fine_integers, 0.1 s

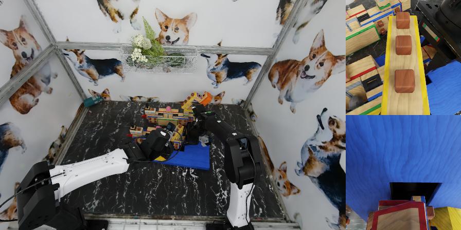R 395 -118 80, 5 49 -87, -100 10 0, 43. L 326 -39 182, 68 -40 -62, -54 -84 -6, 31. Camera -49 -51 803, 65 0 -76, 2 -100 2
39451,-11751,8024,-18305,20137,4772,4297,32551,-3857,18187,25375,-7875,12618,3138

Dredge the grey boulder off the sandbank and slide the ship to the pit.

36534,-11334,7728,-18810,20366,6103,0,31847,-5834,17177,26325,-2881,14552,0
